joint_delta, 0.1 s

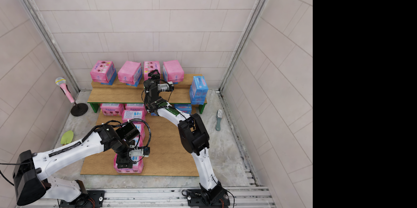R joints 33 128 104 22 44 91, 586 -61 278, 98 -19 -2, 2 0 100, 92. L joints -52 83 67 -64 9 38, 151 66 133, -2 -23 -97, 100 -3 -2, 81. Camera -105 -59 860, 64 0 -77, -1 -100 -1

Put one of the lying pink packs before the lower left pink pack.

R499502498507499495501 L499494510495501499501
